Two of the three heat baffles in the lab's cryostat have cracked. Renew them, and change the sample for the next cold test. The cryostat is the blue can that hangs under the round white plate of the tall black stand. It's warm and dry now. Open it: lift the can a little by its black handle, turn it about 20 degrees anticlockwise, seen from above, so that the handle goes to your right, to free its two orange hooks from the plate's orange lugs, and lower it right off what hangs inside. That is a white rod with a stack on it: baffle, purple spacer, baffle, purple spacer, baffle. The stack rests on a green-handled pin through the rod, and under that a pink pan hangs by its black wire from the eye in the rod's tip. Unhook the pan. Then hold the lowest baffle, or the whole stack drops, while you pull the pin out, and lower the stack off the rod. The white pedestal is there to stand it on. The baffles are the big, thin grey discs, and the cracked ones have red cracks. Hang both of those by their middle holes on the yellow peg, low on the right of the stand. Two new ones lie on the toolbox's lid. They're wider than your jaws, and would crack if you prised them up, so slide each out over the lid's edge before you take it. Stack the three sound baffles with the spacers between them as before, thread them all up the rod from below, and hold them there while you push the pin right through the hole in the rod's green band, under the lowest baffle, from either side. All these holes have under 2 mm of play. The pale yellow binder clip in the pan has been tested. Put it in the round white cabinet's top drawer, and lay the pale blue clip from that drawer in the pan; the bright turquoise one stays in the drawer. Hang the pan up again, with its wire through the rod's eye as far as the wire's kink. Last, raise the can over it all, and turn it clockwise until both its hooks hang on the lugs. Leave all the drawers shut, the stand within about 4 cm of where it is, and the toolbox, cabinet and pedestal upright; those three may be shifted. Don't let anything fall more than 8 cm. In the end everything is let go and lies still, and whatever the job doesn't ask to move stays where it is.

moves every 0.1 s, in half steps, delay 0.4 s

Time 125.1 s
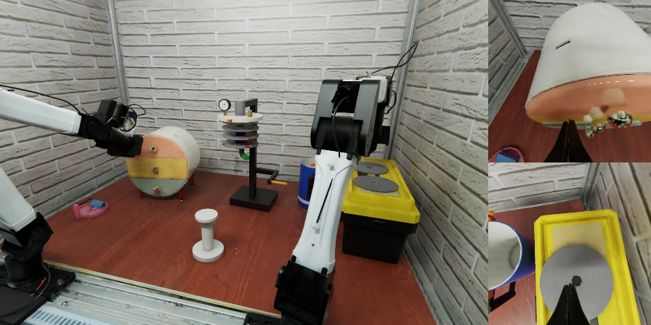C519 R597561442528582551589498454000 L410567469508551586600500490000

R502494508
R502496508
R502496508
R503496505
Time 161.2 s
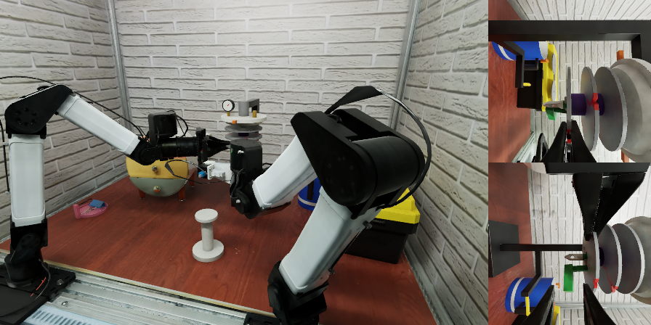C519 R503558424500500600501400500029 L493550436598501517500400501004

L493502512
L493502512
L495502512
L495502512
L495502512
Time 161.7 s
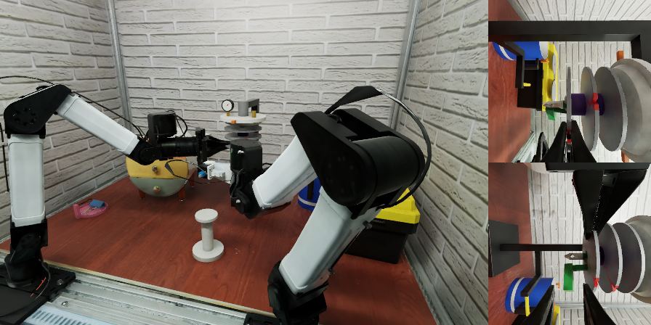C519 R503558424500500600501400500029 L492550436598501517501400501004

L495502512
L496502509
L496502509
L497502511
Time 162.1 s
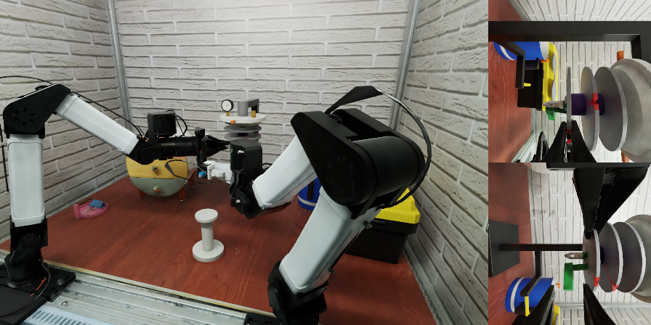C519 R503558424500500600501400500029 L492549436598501517501400501004

L499502511
L498500509
L498502509
L498502509
L498502509
L498502509
L494502508
L491500506
L487500505
L486502503500498500497
L488502501
L488502501
L489502499
L489502499
L493502498
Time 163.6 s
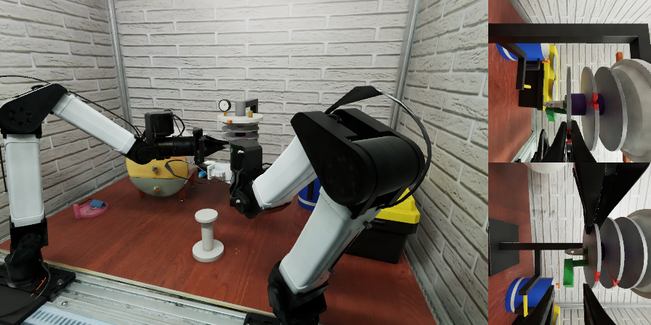C519 R503558424500500600501400500029 L490549436598502518501400502004

L497502497
L503500497
L508500498
L508500498
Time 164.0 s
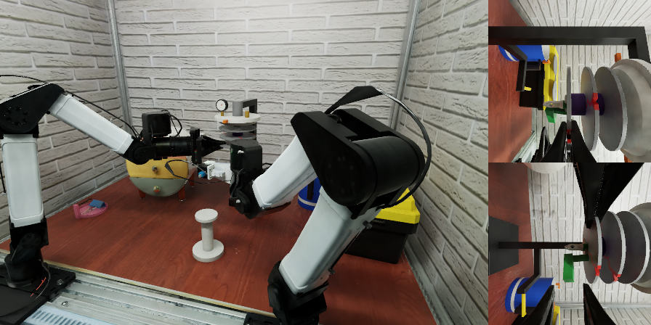C519 R503558424500500600501400500029 L488549437598502519501400501004

L508500498
L508500498
L508500498
L508500498
L508500498
L508498498
L508500498
L506500499
L506500499
L506498499
L506498499
L506498499
L505498497
L505498497
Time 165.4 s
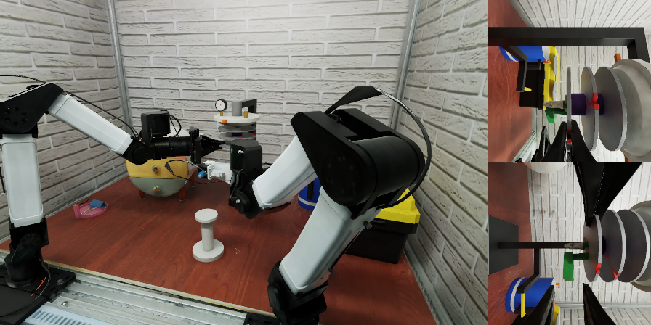C519 R503558424500500600501400500029 L488549437598502519501400501004

L503500497
hold
hold
hold
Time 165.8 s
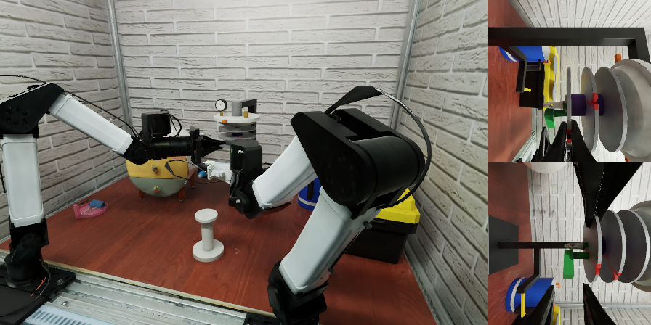C519 R503558424500500600501400500029 L488549437598502519501400501004

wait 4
R499500502500506502500 L501498498
R497500505500510506500 L500498500
R488500509498510507500
R484496517500508506500
R485488522501506506500
R492482527503504505500
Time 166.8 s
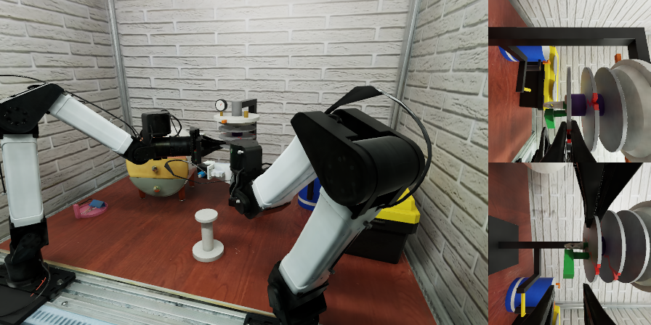C519 R502558423501500600501400500029 L488549437598502519501400501004

R497480528505502505500
R499480529505502505500
R499482529505502505500
R499482529505502505500
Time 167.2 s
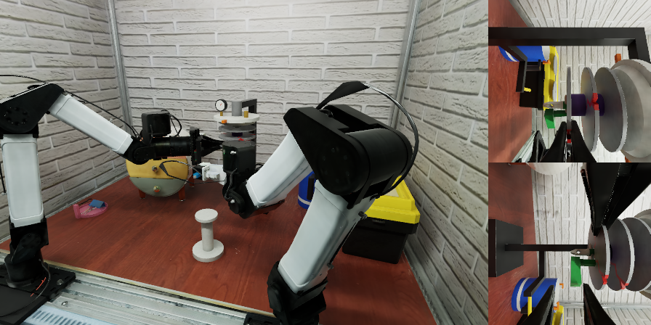C519 R500560425502502600502400502029 L488549437598502519501400501004

R498482523505500505500
R498482523505500503500
R500484525
R498484525
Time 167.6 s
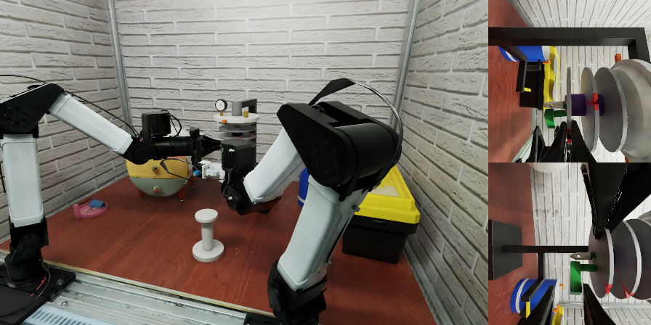C519 R500560427504503600502400502029 L488549437598502519501400501004

R497486519
R495484514
R495484512505498503500
R495484514
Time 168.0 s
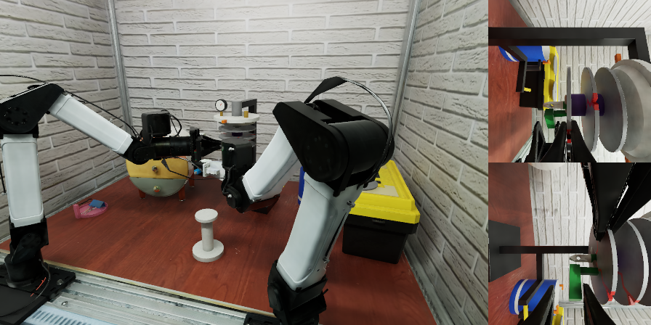C519 R500560429505502600503400502030 L488549437598502519501400501004

R495484514
R497486511
R499492504
hold
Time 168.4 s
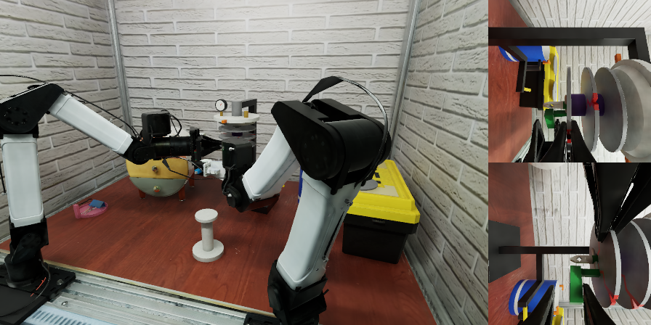C519 R500560430505503600503400502030 L488549437598502519501400501004

hold
hold
R500502500500500500471
R500502500500500500471
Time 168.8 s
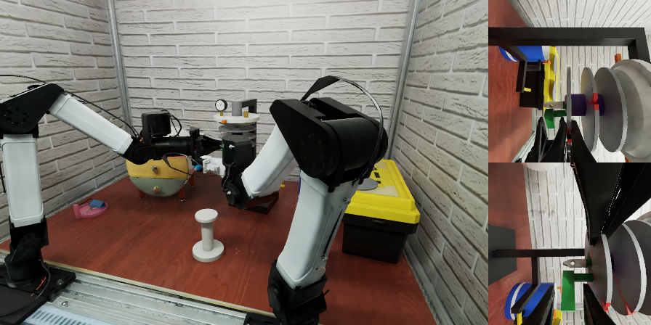C519 R500558431504500600504400500030 L488549437598502519501400501004

R500500500500500500488
R500498500500500500489
R500498500500500500489
hold
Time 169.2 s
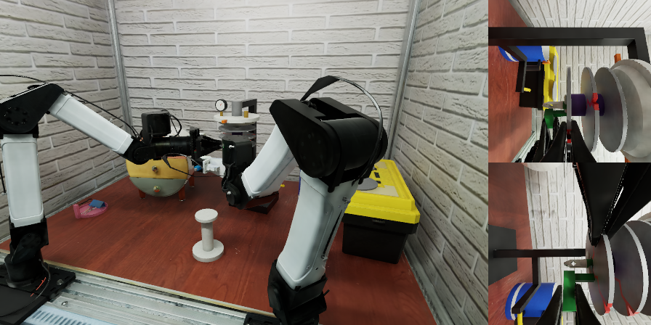C519 R500558432504501600504400501012 L488549437598501519501400501004

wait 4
L500498498
hold
hold
R504500491
R508502483
R510502475498502500490
R512504468
R516504465
R515506463
R517506461
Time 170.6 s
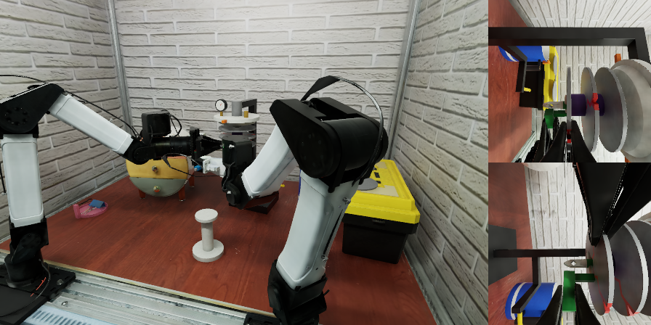C519 R500558431504501600504400501012 L488549437598501519501400502004

R516506459
R516510465501502512490
R515516471499502521490
R513522480499500527490
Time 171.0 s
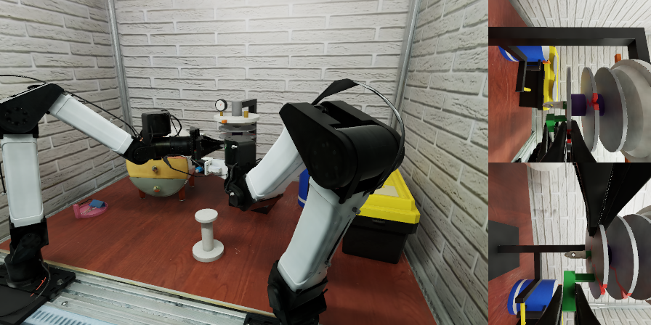C519 R501558428503502600504400502012 L488549437598501519501400502004

R511530487497500530490
R512540491494500534490
R513550493491500537490 L500496500
R511554493490498535490 L500494500
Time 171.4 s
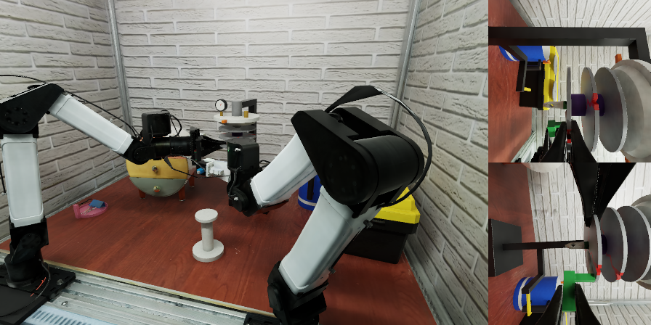C519 R503558424503502600507400502012 L488550437598502519501400502004

R507554494489498532490 L500492500
R505558495489498532490 L500490498
R505558495488498534490 L500490500
R507558494488498532490 L500490500
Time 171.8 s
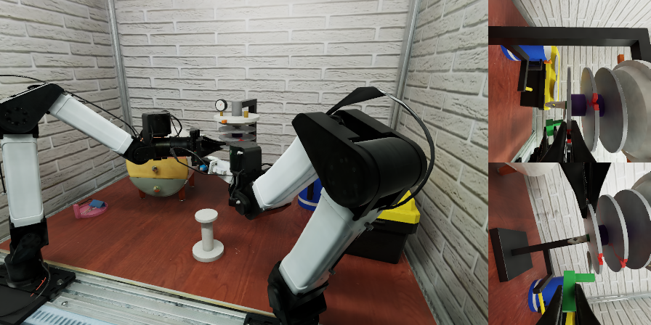C519 R504561423503503600525403503012 L488550437598503519502400503004

R507554494489498530490 L500490498
R507554494489498532490 L500492500
R504558493488498532490 L500492500
R504556493488498534490 L500492498
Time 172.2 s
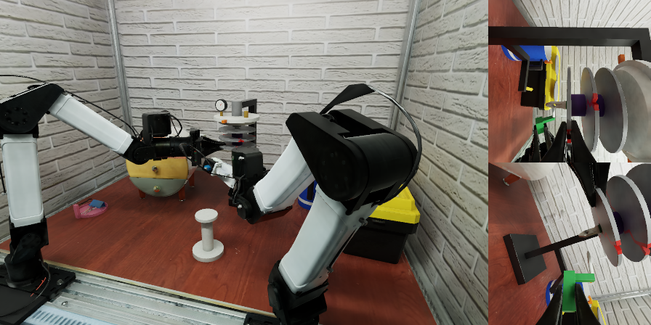C519 R505566423502508600540409507012 L488550437598503519502400503004

R504554493489498532490 L500492498
R504554493489498532490 L500492498
R504552491489498532490 L500492500
R502552491488498534490 L500492500
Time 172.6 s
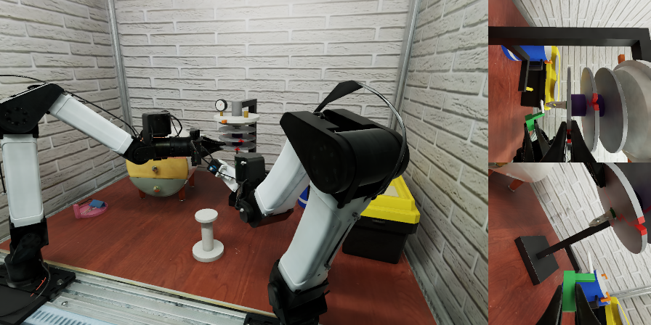C519 R506572424501513599554416510012 L488550437598503519502400503004

R502552491488498534490 L500492500
R502552493488498532490 L500492500
R502550491487498530490 L500492500
R500550492488498532490 L500492500
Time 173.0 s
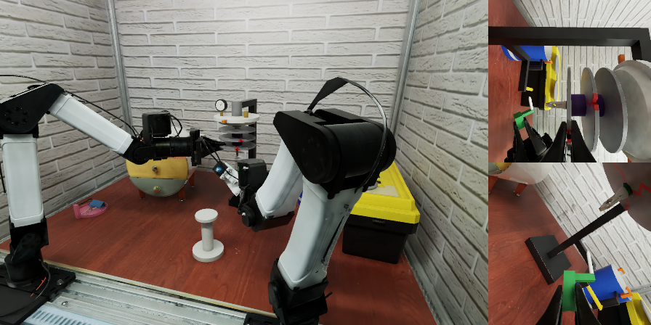C519 R507578425498517599566426514012 L488550437598503519502400503004

R498552490488498534490 L500492498
R498554490488500532490 L500492500
R497548488487500530490 L500492500
R498544490488500532490 L500492500
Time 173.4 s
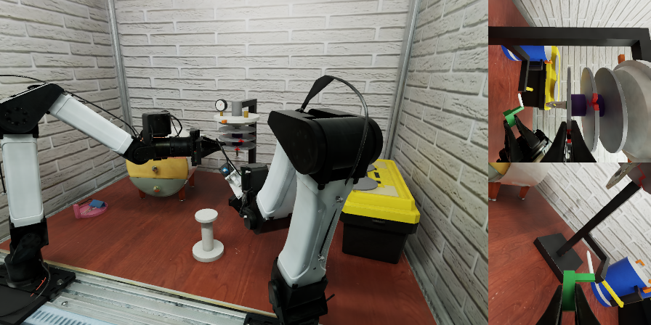C519 R507583425495521598576438517012 L488550437598503519502400503004

R498548492488500534490 L500492500
R498550492488500532490 L500492498
R496546491487500530490 L500492500
R494540491489500532490 L500500500503500497497
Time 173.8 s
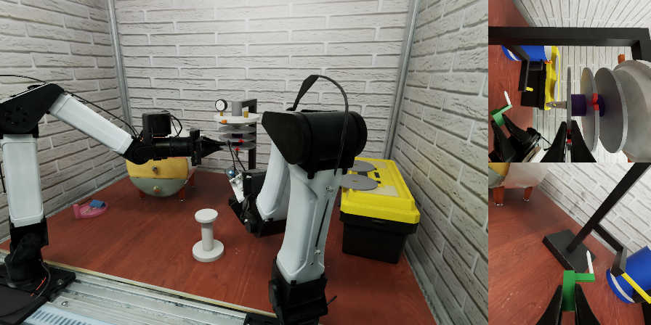C519 R507589426492526596585451520012 L488550437598503519502400503004

R492544492488500534490 L500508498507500494497
R492546492488500532490 L500522500507500494497
R494540493489500530490 L500536500505500495497
R493534496489500532490 L500548500
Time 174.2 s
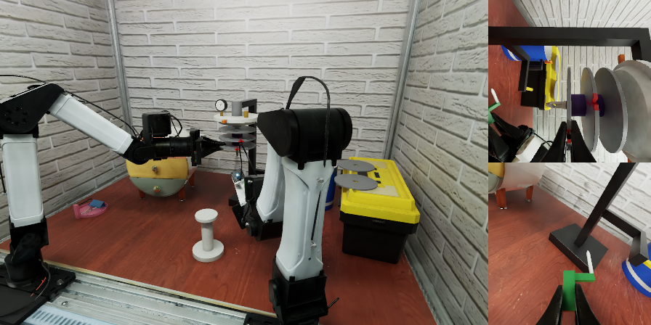C519 R506594427489530595592466521012 L488550437598503519502400503004

R491536498488500534490 L498562500
R491534498489500530490 L498574500495498505497
R490528501494500526490 L498586500492498508497
R492524502499500519490 L498600500489498513497
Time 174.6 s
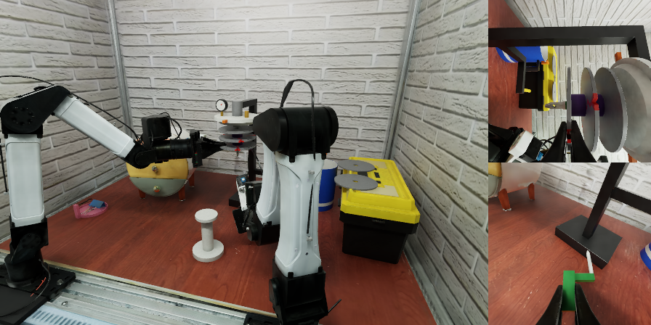C519 R505601427485534593596481522012 L489551437598498518498400498004

R495526503502500514490 L498612500484498517497
R500534498498500507490 L498622500481498521497
R500538494497500503490 L498628500479498524497
R502532491 L498622500477498524497
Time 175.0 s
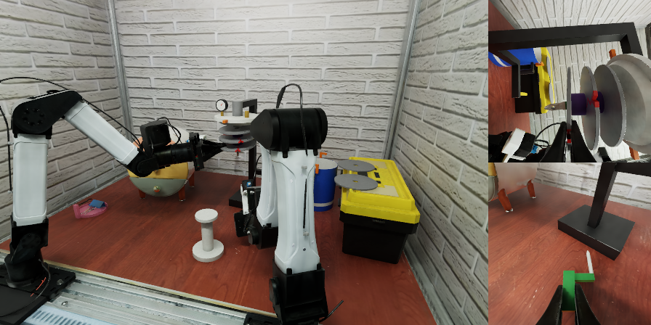C519 R504607427481537591597496522012 L489551437598490518491401492004

R502522491 L496612499479498524497
R502508493 L495598497483500521497
R500500494 L495584489486504516497
R500502494 L494574485487506514497
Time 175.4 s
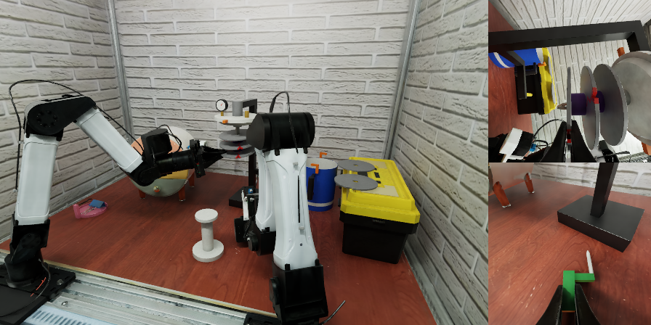C519 R504612428480539590598500522012 L489557437598488518490401491004

R502506491 L493568481487508514497
R502508491 L492564477487508514497
R501508489 L492564475487508514497
R501510489 L492566475487510514497
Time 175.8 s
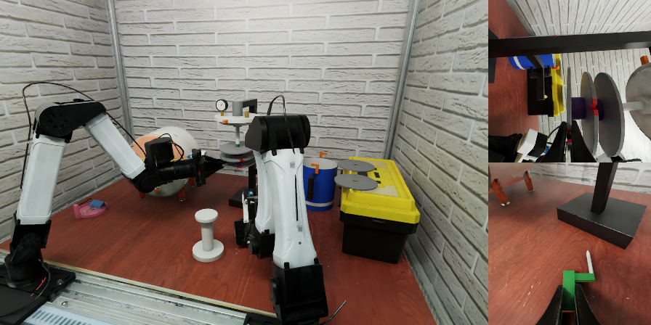C519 R504614428480538590598501521012 L489565439597493522494400495004

R501508489 L494562475487510514497
R502508491 L495558474487510514497
R500506494 L495552474489510513497
R500504498 L495550474489510513497
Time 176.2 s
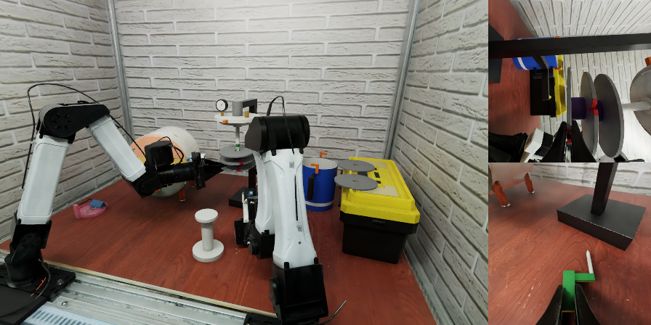C519 R504613428480537591598501522012 L488568440597494523495400495004

L495550474489510513497
L495550474487510514497
L498544478489510513497
L502532483492508510497
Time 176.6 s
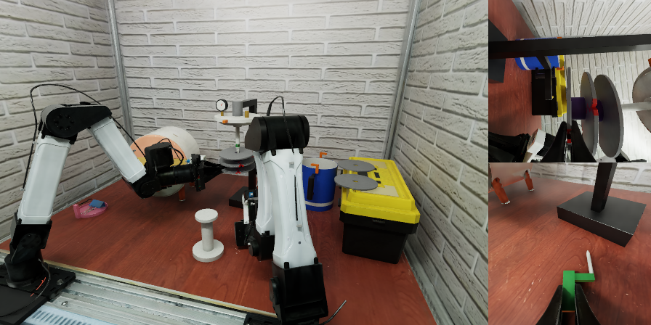C519 R504614427480538590598501522012 L488569440597494523495400495004

L503522487493508506497
L501514489495506505497
L502510493
L501502496
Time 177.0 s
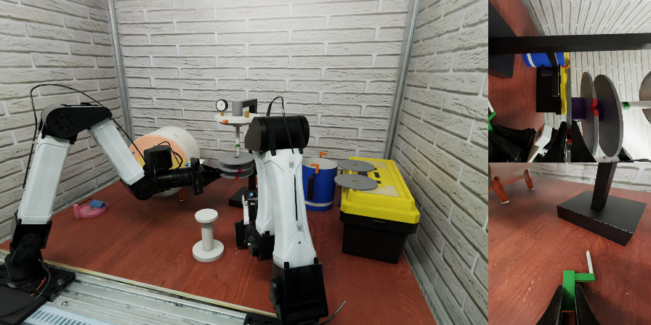C519 R504614427480538590598501522012 L487573438597498522498400498004

hold
L500494500
L500494500
L500494500
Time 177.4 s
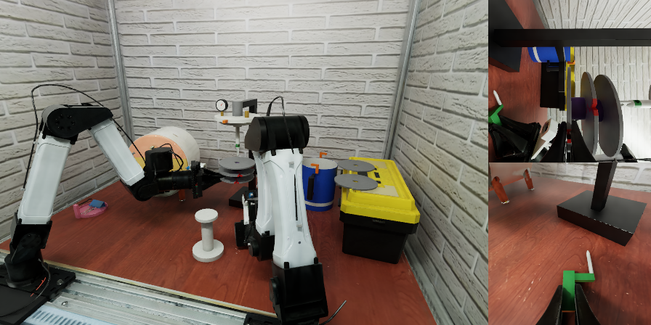C519 R504614427480538590598501522012 L487576437598501519501400501004

L500494500
L500494502
L499494502
L499494502
L500494500
L492494494
L485496489501502498497
L471496476501512498497
L462484466503520495497
L449472463507526494497
L443464461508530492497
L442464457510532491497
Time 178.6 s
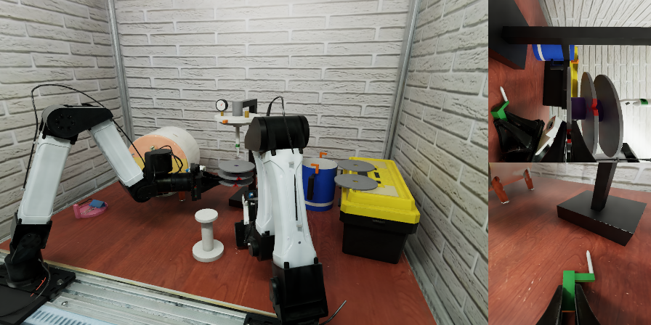C519 R504614427480538590598501522012 L486579436598504519504400503004

L443470455508532492497
L450480449507532494497
L456484447507534494497
L467486444507534494497
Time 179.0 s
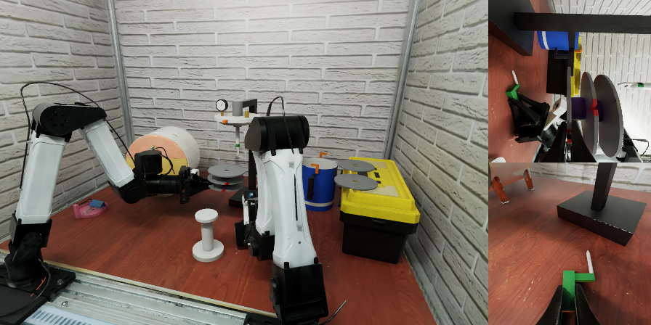C519 R504614427480538590598501522012 L478579432599505509505400504004

L473488443507532496497
L480490439505530497497
L487494439505530497497
L492496438505530497497
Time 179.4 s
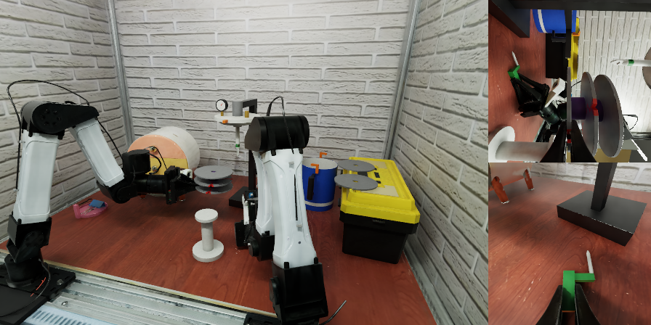C519 R504614427480538590598501522012 L471578426600503495503400503004

L499500438505530497497
L500502451504524499497
L502506452502522500497
L502510458502518500497
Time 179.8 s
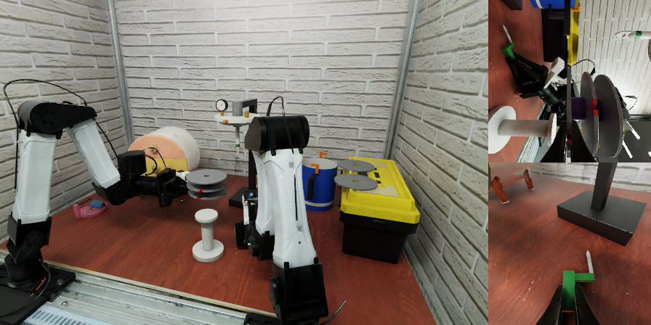C519 R504614427480538590598501522012 L468578418598502482502400502004

L502512460500518502497
L500514467500516502497
L501516473499512502497
L502518477497510505497
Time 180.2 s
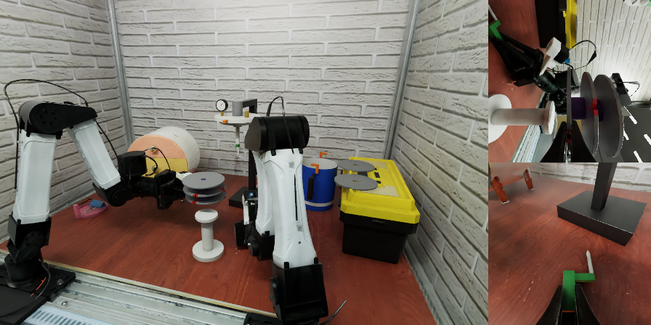C519 R504614427480538590598501522012 L468577412596501472501400500004

L504520474497510505497
L504522474495510505497
L504524474493510506497
L501524481493508506497
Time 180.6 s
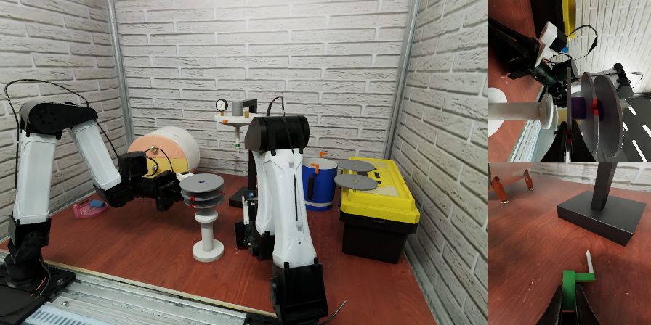C519 R504614427480538590598501522012 L468577407594500465500400499004

L499522488493506506497
L498518492495504505497
L499516494495502505497
L501516496495502505497
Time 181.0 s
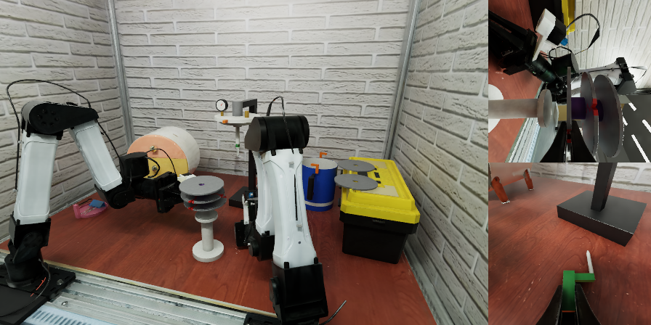C519 R504614427480538590598501522012 L469577404592500460499400498004

L501516496495502505497
L501516496495502505497
L499514496495502505497
L499510496
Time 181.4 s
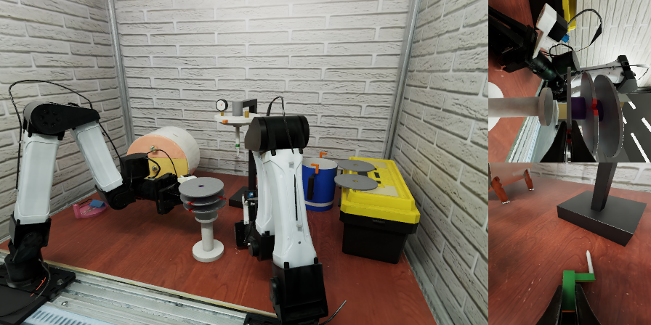C519 R504614427480538590598501522012 L469578403591500459499400498004

L500506498
hold
hold
hold
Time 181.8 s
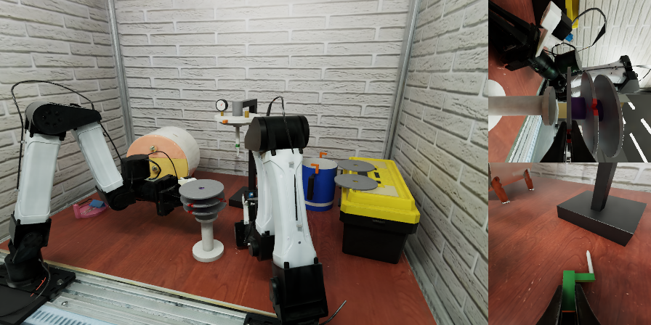C519 R504614427480538590598501522012 L469579403591501459501400499004

hold
hold
R500500500498500500516 L502504500501498498497
R500500500498500500516 L506508499503498497497
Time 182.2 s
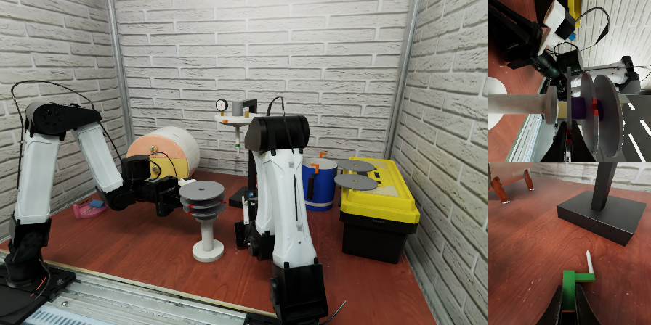C519 R504614427480538590598501522012 L469580403591502459502400500004

R504498484491500498513 L508514498
R507494469485500498500 L508514500503498495497
R508480457483496498500 L505510503505496495497
R507472449485490500500 L505506505505496495497
R509482446484488500500 L504502507505496495497
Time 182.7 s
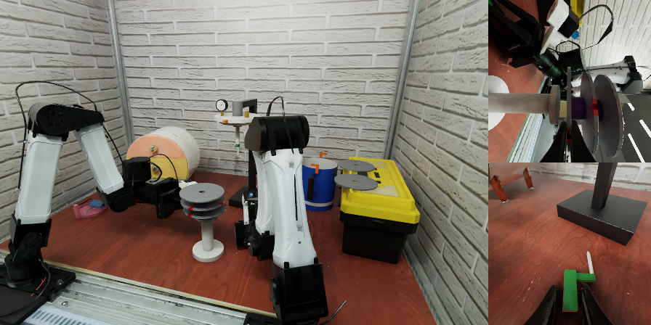C519 R504615427480539590598501522027 L469581402591502458503400501004

R511496446479486499500 L504506507501496498497
R512502441477484500500 L504504507
R512502435475482500500 L504504507
R512496435479484499500 L504504507
